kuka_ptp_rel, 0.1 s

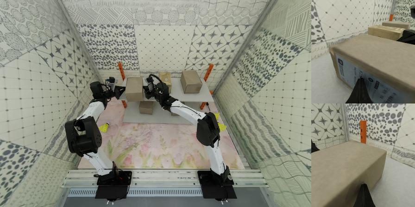R joints 39 128 112 12 -7 -2, 516 139 294, 69 72 -10, 72 -69 1, 0. L joints 14 106 81 13 65 10, 511 276 292, 62 -78 -10, -78 -63 3, 0. Camera -36 57 783, 63 0 -77, 0 -100 0

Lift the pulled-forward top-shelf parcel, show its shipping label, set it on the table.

R: PTP_REL {A1 0.40, A2 -2.82, A3 -2.85, A4 0.32, A5 -2.48, A6 -0.42}
L: PTP_REL {A1 0.38, A2 -2.27, A3 -0.88, A4 -2.71, A5 1.77, A6 1.87}
L: GRIP(0.2)
